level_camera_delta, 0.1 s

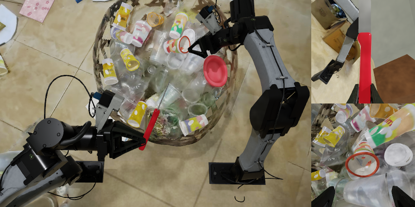R 150 727 412, -67 72 18, 62 41 67, 89. L -37 513 46, 100 1 -2, -1 -87 -50, 18. Camera 1085, -1 97 25, 100 1 0

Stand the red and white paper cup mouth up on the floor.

R495496508507495496501 L500500500500500500482
